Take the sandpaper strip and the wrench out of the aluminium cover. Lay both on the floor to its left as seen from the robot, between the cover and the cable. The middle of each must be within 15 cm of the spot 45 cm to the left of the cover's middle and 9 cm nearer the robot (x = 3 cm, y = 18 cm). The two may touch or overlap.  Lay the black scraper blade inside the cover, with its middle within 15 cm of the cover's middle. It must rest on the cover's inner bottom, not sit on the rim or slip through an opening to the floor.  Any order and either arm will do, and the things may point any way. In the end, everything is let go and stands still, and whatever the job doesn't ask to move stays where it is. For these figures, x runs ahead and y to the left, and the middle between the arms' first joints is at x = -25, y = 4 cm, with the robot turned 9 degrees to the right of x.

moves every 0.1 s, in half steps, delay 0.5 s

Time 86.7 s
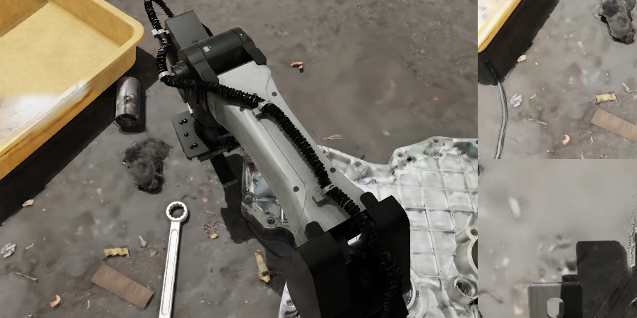C561 R492655336494599516592499540022 L429598296502588548600500496094

R581498492501516503490
R581494492501516503490
R582496491499516502490
R581498490499514502490
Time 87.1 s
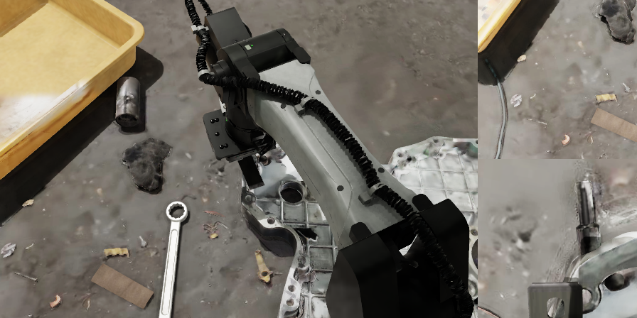C561 R504652335495598517594499533022 L429598296502588548600500496094

R584502487497514501490
R584504484496514502490
R583502486496512502490
R584502484496512502490
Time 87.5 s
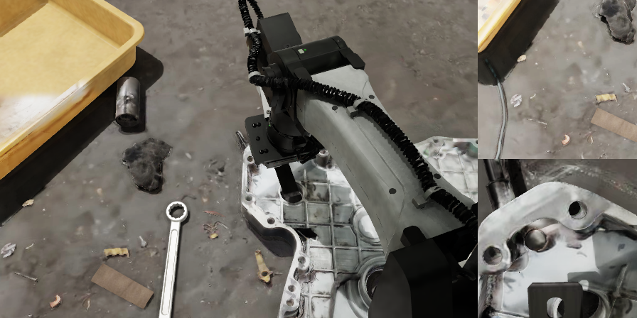C561 R518652332497599516597499523022 L429598296502588548600500496094

R583502482496510502490
R579502480495510504490
R579504480494510503490
R579506480494510503490
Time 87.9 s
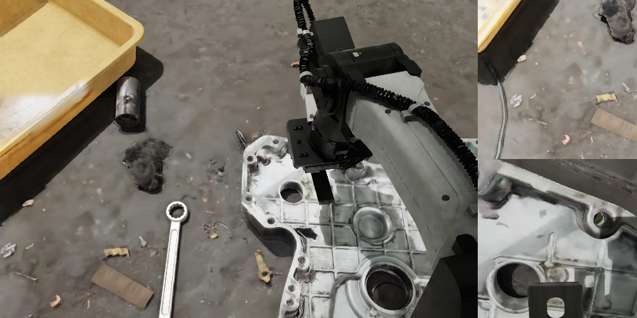C561 R532651329499599514599499513022 L429598296502588548600500496094

R577510476492510505490
R576522473491508504490
R574532474491508507490
R554532479494504506490
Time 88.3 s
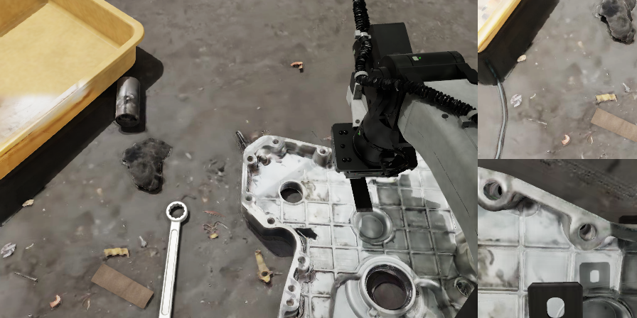C561 R546651326501599513600498503022 L429598296502588548600500496094

R535542488496500507490
R516544496499496506490
R509546501499496506490
R508544502499496506490
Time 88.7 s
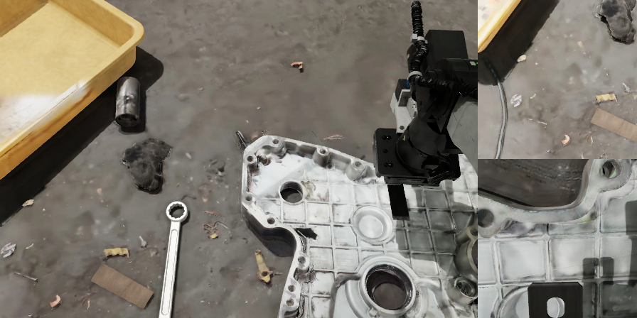C561 R560652323503599510600498494022 L429598296502588548600500496094

R507542504499498506490
R505542503499498506490
R504544500496496507490
R503540499496496507490
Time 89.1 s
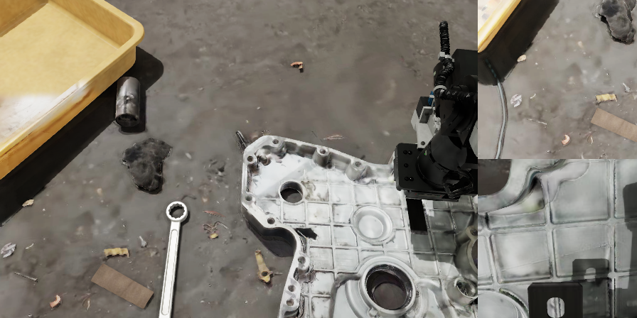C561 R567657320503600507600497491022 L429598296502588548600500496094

R502540501494496506490
R499544497494498506490
R499548497493498508490
R499546495491498507490
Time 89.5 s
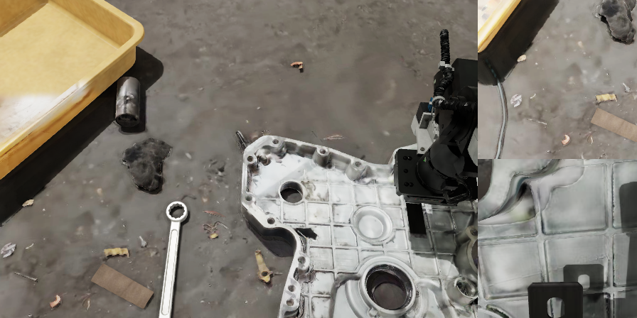C561 R568661320504600509600497491022 L429598296502588548600500496094

R498540496491498507519
R498538496491498507519
R497538494490498508513
R497538494490498508500
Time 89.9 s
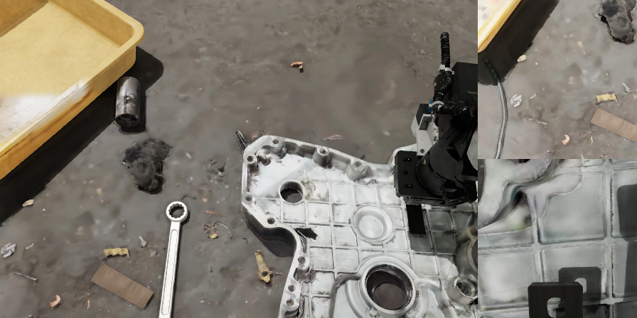C561 R568662320504599510600497491022 L429598296502588548600500496094

R497538494490498508500
R498534492491498507500
R497524494494498506500
R497510498
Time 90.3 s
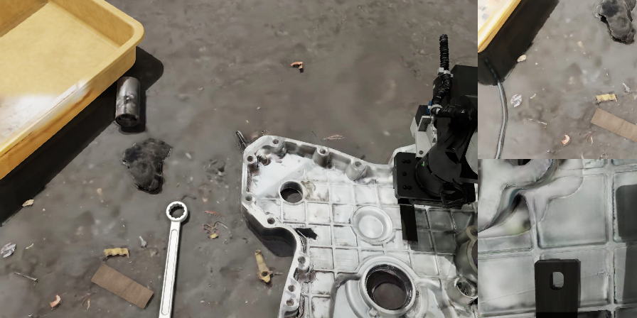C561 R568663321504599511600497491040 L429598296502588548600500496094

hold
hold
hold
hold
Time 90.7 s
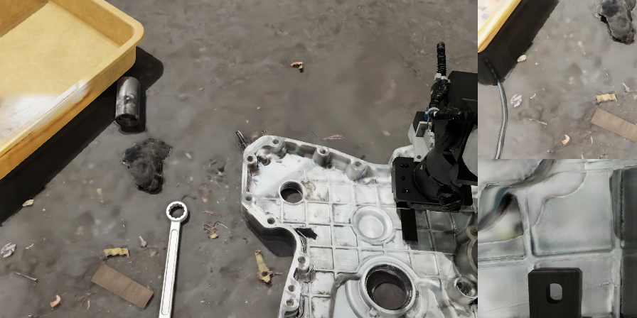C561 R568667320503600507600498491040 L429598296502588548600500496094

R501468498
R500440496
R501400487505500499500
R501368475510500499500
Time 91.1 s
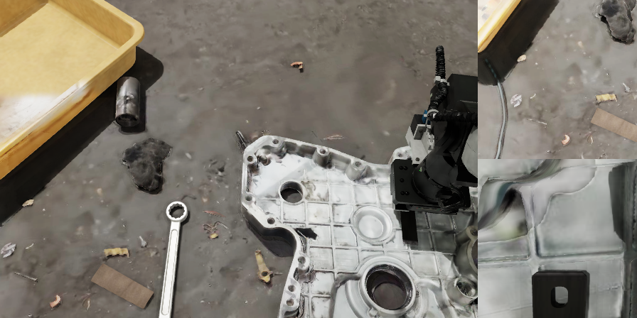C561 R568668320501600507600500492040 L429598296502588548600500496094

R499350451517500499500
R497338438525500496500
R497352435525500496500
R494382431520500498500
R493436445507500500500
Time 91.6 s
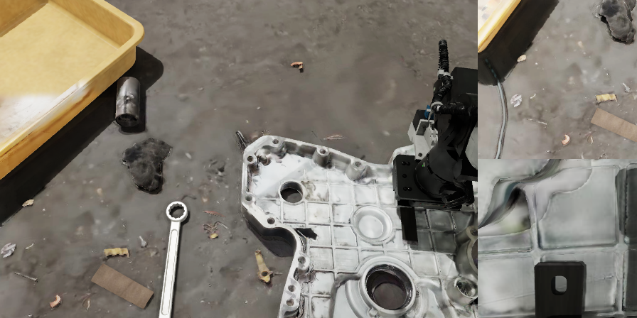C561 R568662319501600507600500492040 L429598296502588548600500496094

R494474459
R493490473
R494490478
R497488482
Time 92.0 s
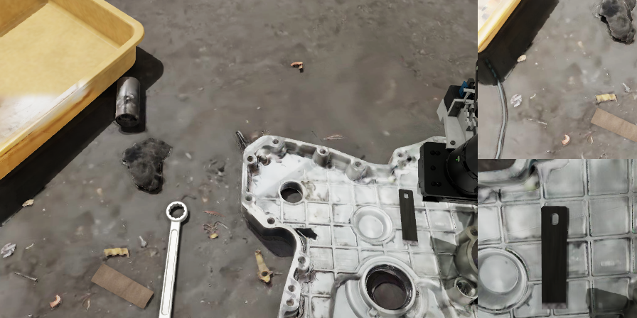C561 R569641314503598522600499491040 L429598296502588548600500496094

R496486484
R496486486
R497486489
R499490495
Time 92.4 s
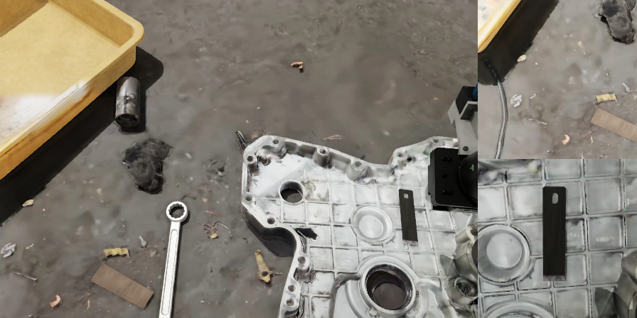C561 R568637310503597522600499491040 L429598296502588548600500496094

R499496497
hold
hold
hold
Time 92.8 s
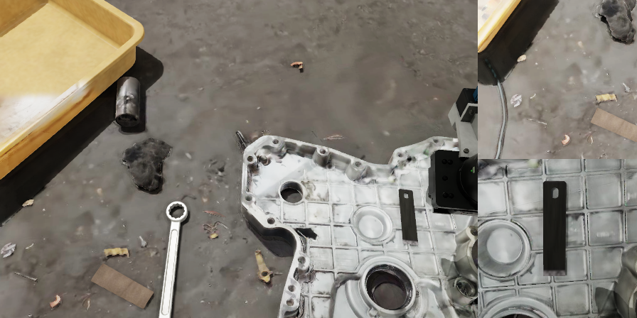C561 R568636309502597522600499491040 L429598296502588548600500496094

hold
hold
hold
hold
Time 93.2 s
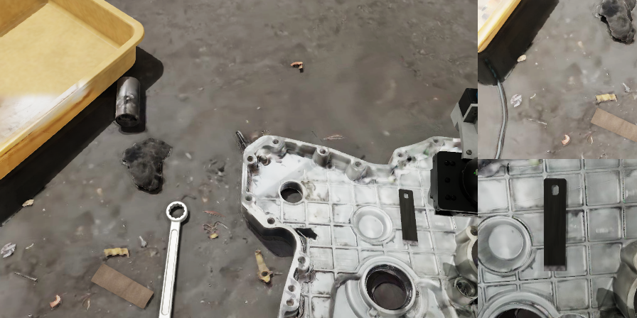C561 R568635308503597523600499491040 L429598296502588548600500496094

hold
hold
hold
hold
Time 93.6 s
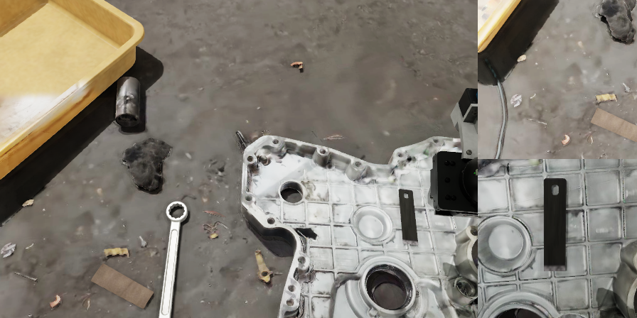C561 R568635308503597523600499491040 L429598296502588548600500496094

hold
hold
hold
hold
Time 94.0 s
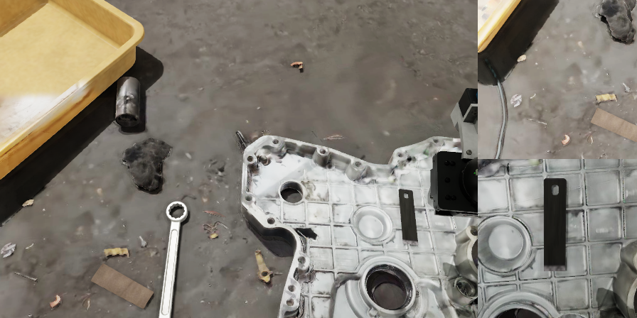C561 R568635308503597523600499491040 L429598296502588548600500496094

done
